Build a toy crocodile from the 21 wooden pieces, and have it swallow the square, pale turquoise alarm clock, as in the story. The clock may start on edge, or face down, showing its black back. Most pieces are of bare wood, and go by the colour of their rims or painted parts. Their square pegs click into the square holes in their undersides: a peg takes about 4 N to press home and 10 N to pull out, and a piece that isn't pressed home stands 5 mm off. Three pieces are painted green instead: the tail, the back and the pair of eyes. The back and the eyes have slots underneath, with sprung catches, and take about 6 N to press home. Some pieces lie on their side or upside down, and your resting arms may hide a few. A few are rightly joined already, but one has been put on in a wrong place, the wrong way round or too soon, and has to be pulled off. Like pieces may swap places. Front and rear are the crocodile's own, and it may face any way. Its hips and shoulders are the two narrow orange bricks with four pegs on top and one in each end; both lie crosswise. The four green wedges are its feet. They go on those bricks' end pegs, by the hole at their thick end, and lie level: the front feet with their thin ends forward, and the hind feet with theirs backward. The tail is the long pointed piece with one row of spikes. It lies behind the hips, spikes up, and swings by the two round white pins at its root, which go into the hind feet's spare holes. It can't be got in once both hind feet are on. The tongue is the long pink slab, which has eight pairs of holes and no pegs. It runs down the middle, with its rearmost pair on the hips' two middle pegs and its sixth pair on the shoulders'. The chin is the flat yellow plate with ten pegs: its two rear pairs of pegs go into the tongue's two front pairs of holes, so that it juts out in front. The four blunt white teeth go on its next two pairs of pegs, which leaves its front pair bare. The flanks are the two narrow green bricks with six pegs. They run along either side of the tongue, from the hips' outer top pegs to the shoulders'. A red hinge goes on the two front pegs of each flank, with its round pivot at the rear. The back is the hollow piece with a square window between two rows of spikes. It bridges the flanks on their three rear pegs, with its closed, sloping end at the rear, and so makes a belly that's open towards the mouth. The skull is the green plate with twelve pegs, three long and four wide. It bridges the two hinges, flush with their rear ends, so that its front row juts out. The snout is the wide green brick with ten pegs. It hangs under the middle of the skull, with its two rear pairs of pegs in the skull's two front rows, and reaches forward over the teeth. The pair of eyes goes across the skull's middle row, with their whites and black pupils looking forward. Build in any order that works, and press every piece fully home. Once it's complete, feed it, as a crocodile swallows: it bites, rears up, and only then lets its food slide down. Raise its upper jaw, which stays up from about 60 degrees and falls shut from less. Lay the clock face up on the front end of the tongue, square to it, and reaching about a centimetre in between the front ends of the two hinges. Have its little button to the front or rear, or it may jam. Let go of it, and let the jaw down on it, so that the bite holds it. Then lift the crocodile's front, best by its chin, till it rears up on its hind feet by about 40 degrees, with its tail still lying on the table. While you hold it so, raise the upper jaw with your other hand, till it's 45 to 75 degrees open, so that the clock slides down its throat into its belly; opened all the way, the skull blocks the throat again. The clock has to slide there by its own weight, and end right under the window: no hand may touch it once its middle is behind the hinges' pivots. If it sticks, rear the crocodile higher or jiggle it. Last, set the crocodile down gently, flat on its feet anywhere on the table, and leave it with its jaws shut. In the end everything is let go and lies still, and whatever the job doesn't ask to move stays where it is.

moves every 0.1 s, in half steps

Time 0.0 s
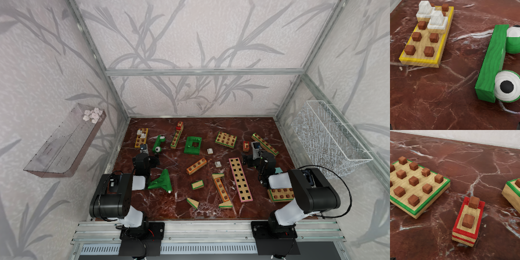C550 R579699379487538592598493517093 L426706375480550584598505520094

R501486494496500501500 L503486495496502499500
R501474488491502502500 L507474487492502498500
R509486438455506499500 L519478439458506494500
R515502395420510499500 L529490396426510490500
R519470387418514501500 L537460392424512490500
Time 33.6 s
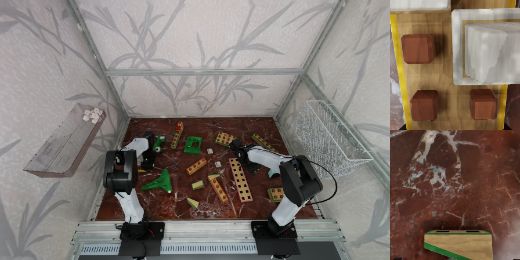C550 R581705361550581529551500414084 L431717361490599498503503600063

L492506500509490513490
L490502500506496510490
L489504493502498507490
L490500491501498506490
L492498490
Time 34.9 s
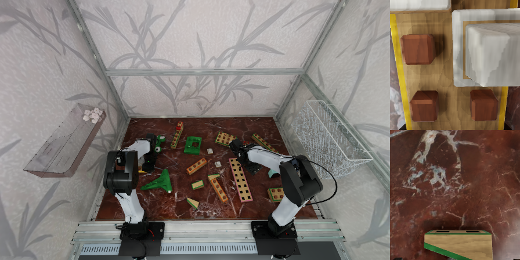C550 R581705361550581529551500414084 L431719360487599501502500600063

L492494492
L494496492
L494496492
L493496494
L495496495
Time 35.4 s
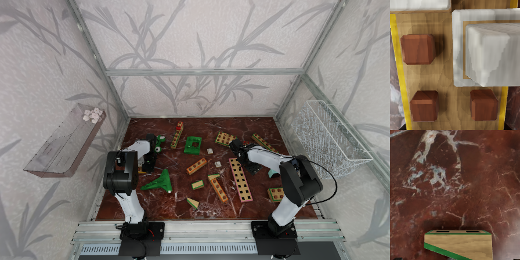C550 R581705361550581529551500414084 L430719360485599500501500600063

L497496497
L501496502
L503496505
L502496507
L502496507
L503496505
L503496505
L503496505
L502498500500500500490
L501500496
L501500496500500502522
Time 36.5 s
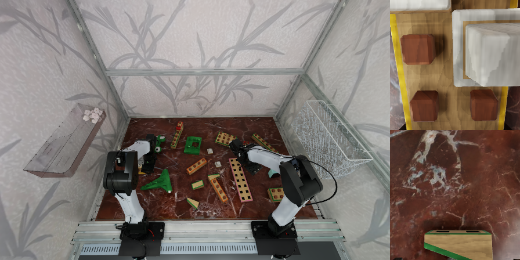C550 R581705361550581529551500414084 L430719358484599498501502600063

L500500498500500502522
L499502498500500502520
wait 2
L502504499
L502504499
L502492499
L504480499
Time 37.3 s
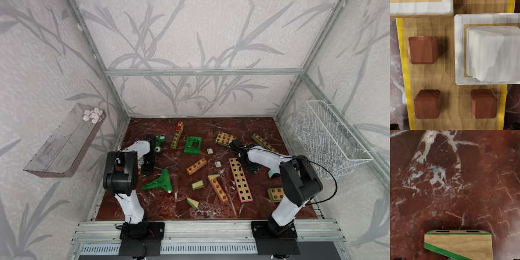C550 R581705361550581529551500414084 L429719358483599498501502600083

L504456493494510499500
L507434489489522495500
L505424489483556492500
L502426482475586486500
L498438481473604483500
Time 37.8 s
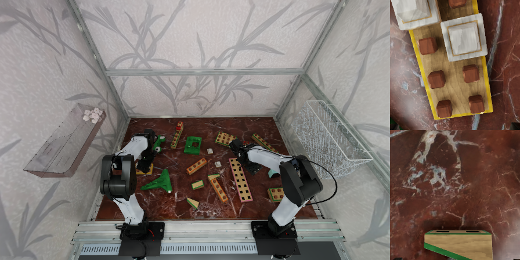C550 R581705361550581529551500414084 L430707357484599496526508596084

L493446486474612479500
L489452493479610478500
L490454500483610477500
L492464506489610477500
L492474508491610477500
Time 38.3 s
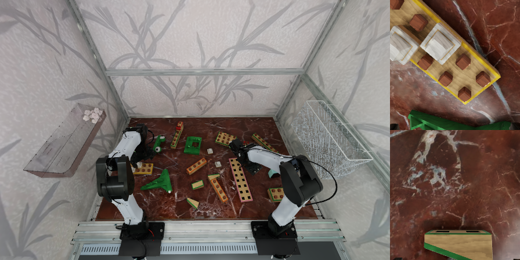C550 R581705361550581529551500414084 L426698357490599492578512561084

L491484510495610478500
L491490512497610479500
L491494512499610477500
L491496512499610477500
L490498514501608478500
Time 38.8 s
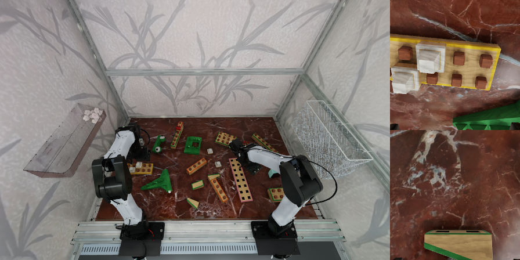C550 R581705361550581529551500414084 L422697356495600492600505503084

L492500515503610478500
L492502515504610476500
L492504515506610477500
L491506518508608477500
L493510519510610478500
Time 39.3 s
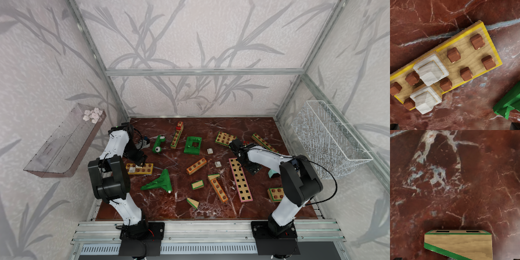C550 R581705361550581529551500414084 L418696357500600494583497444084

L493514521511610478500
L492518523514610477500
L490524524518608478500
L491530527520608478500
L491534529521600480500
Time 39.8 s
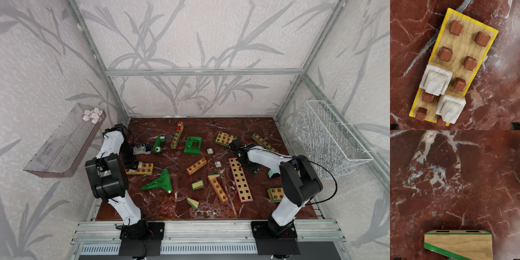C550 R581705361550581529551500414084 L414697357505600496540495408084

L492538525521594480500
L495548519516570483500
L499554514512550484500
L508552510506526485500
L513546505501510486500
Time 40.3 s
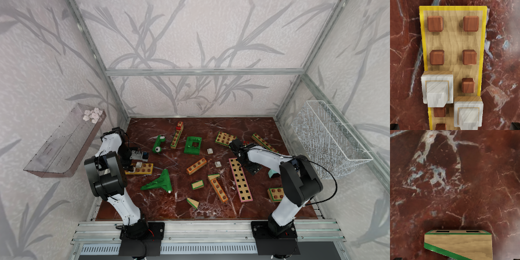C550 R581705361550581529551500414084 L411704358508600499500499400084

L513532507501502486500
L513524507501500486500
L512518511503500488500
L512518509501500488500
L511518507501500488500
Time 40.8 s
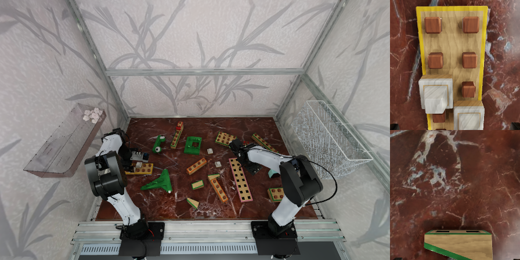C550 R581705361550581529551500414084 L411705358509600499500499400084

L513518507501500488500
L511516507500500490500
L507510504502500492500
L503504503
hold
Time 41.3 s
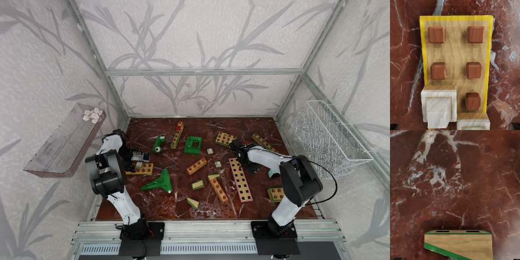C550 R581705361550581529551500414084 L413708359514599499500499400084

hold
hold
hold
L499510506504500501500
L497522514507500504500
L497538512506500501500
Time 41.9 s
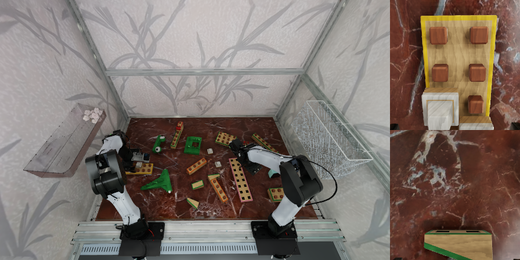C550 R581705361550581529551500414084 L413710359514599501500501400084

L499546512506500501500
L502548507
L503544503502500500500
L504532501500500500500
L504524499498500500500
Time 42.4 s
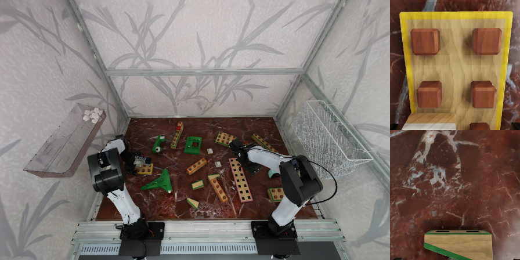C550 R581705361550581529551500414084 L413718359515599501500501400084

L504514499
L504506499
L504502501
L504500501
L504500501
L504500501
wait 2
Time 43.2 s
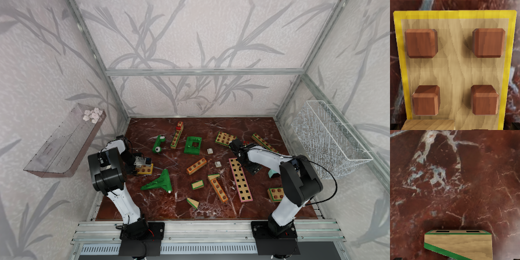C550 R581705361550581529551500414084 L413719359515599500500500400084

L502500499500500500460
L502500499500500500460
L502500499500500500460
L502500500500500500460
L502500500500500502460
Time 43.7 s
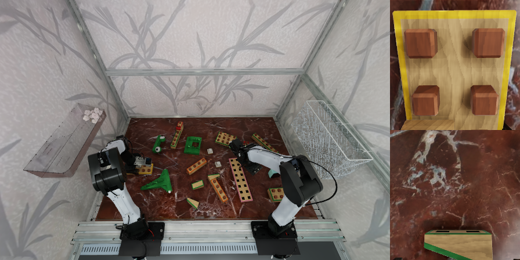C550 R581705361550581529551500414084 L413719358515599500500500400063

L502500500500500500460
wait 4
L500490500
L500482500
L502456499496492499490
L505432495492484500490
L502404507487456501490
L499388520486432505490
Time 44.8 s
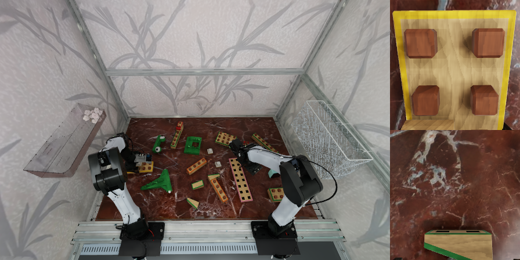C550 R581705361550581529551500414084 L415713360516599497511495401063

L492386543491414510490
L488396557495408513490
L486422565497406512490
L483450568498406510490
L482482566496406507490
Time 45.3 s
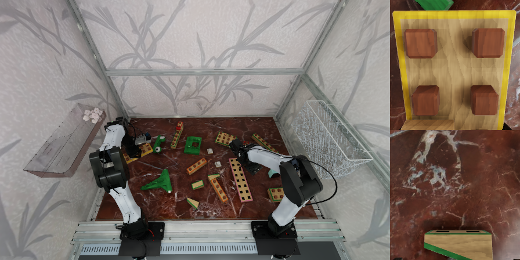C550 R581705361550581529551500414084 L414698374510599505559498419063

L482494566497406505490
L481492571501406504490
L478486581507408506490
L476498589513408505490
L475512595517408504490
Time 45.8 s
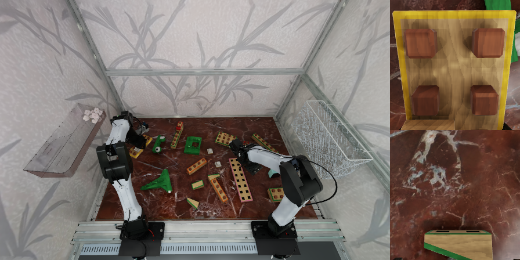C550 R581705361550581529551500414084 L415700387506599508592497461063

L475540593518414502490
L472558598520420503490
L474560582517438504490
L477556569517456506490
L478536550515476508490
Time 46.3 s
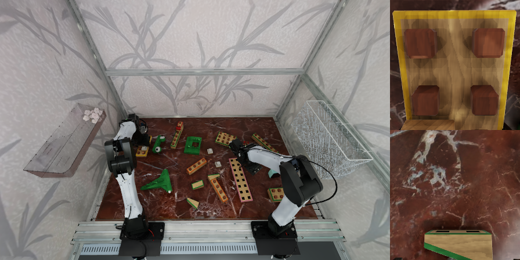C550 R581705361550581529551500414084 L415715397504599511600496498063

L479528534512490509490
L479522520506496508490
L481522512504498507490
L481514510504498507490
L482506508502498507490
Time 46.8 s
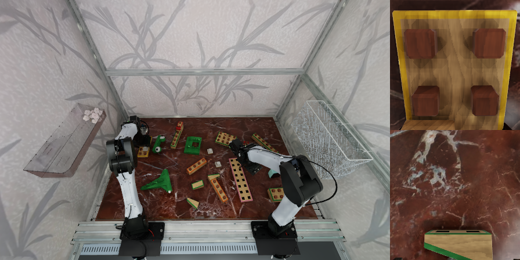C550 R581705361550581529551500414084 L415719398504599513600496500063

L482504508502498507490
L482500508502498507490
L482500508502498507490
L482500508502498507490
L482500508502498507490
L482500508502498507490
L482500508502498507490
L484500506502498507490
L488500507
L492500506
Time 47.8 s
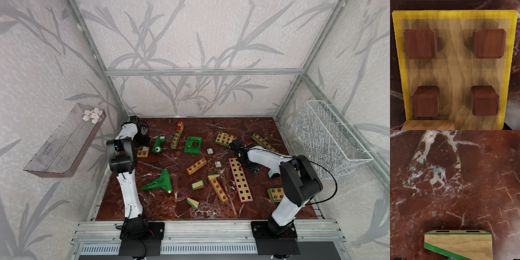C550 R581705361550581529551500414084 L414719399501599513600499501063

L497498505
L497498503
L499498504
hold
hold
hold
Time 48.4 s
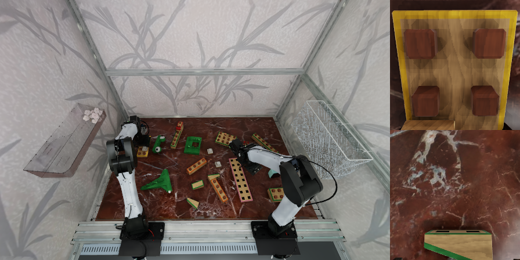C550 R581705361550581529551500414084 L413719399500599513600500501063

hold
R508488500 L502498500500500500522
R518474500 L502500499500498502522
R545448503496492499500 L500500498500498502519
R565426503493482496500 L501500494
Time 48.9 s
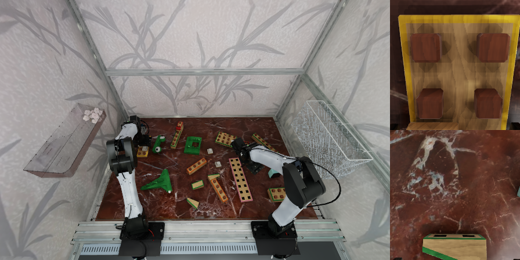C550 R585701361550581529551499414084 L413719399499599514600501501083

R594428512496482499500 L502500492
R606440520500480500500 L504500493
R618468516500486500500 L504500491
R619488510500490500500 L504500491
R594500502500496502500 L504488491
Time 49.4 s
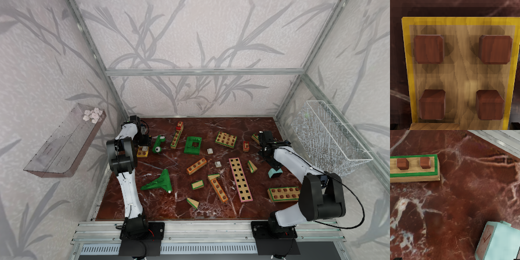C550 R609692361551581528551498414084 L412719399499599514600501502083

R570502499501502502500 L505478489
R532498504 L507450479493500496500
R508496508506496501500 L507422473490500498500
R499494512506496501500 L514402477494498499491
R499494512506496501500 L520396476498496500491
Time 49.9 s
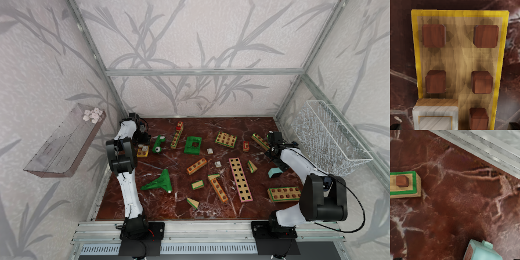C550 R616693359551582526550497413084 L413713398499599511600500503078

R497494512505498503500 L538406478502500500475
R497494512505498503500 L553412484506502501480
R498494510506498501500 L578428484508516500478
R500494510 L595442480508528500488
R501496506 L620458463506544499492
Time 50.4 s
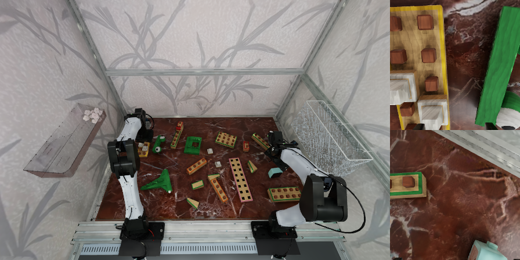C550 R616693361550582529551499414084 L426703395500599512600501495044

L636468457504556499500
L647474455504566499500
L652474457507568498500
L653476455505568497500
L651476452505568495500
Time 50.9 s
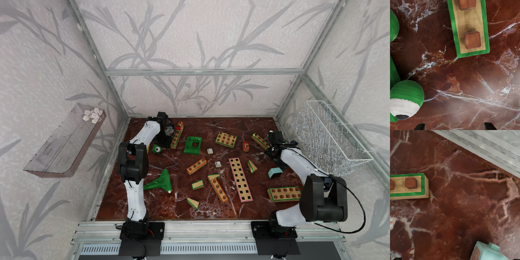C550 R615692361550581529551500414084 L456702386503600509590501456043

L650476452503568495500
L649478448501568494500
L647478447501570494500
L647478445499570494500
L647480447499570496500
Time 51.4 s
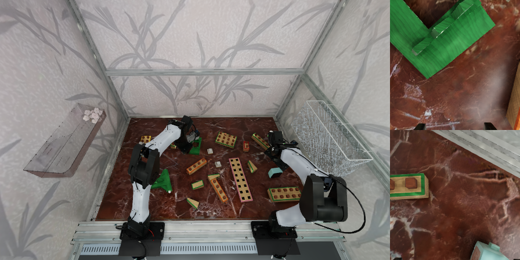C550 R615692361550581529551500414084 L483700378508599509566501425043

L645492445495570497500
L640504439490566500500
L634506438487564501500
L633502444490552500500
L630500449494540499500
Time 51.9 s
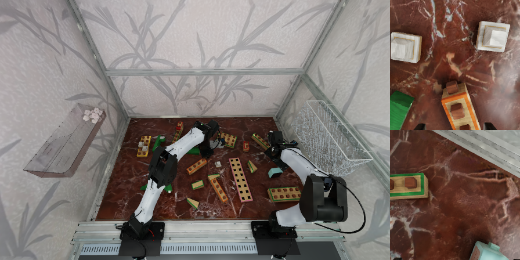C550 R615692361550582529551499414084 L517700370512599505528502404043

L608508460497526497500
L587518472497516495500
L546524480494508499500
L518524486494504501500
L500514490494500501500
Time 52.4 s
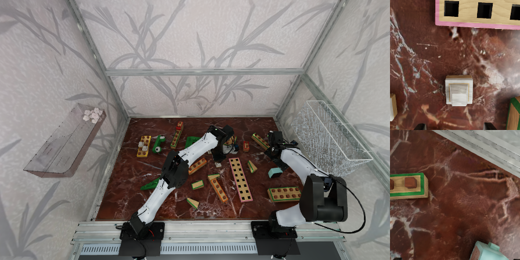C550 R615692361550582529551499414084 L531703366514599505518502402043

L500506492
L498504491
L498504491
L498504491
L498504491
L498504491
L498504491
L498504493
L497504495
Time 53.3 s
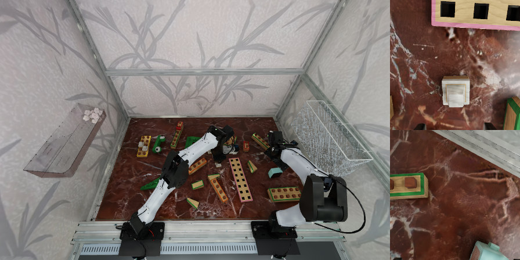C550 R615692361550582529551499414084 L532703365514599503518501402043

L499502498
hold
hold
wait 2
L506510508503500497500
L513518513506500493500
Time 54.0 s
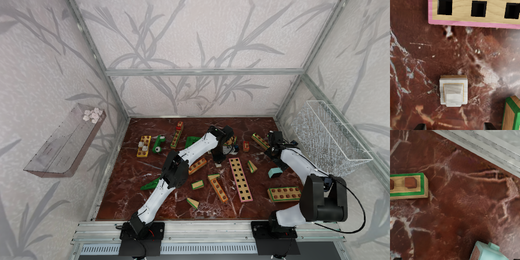C550 R615692361550582529551499414084 L531705365514599502518500402043

L511534513505500495500
L515538516508500494500
L515534514506500493500
L512532511505500495500
L510522509505500497500
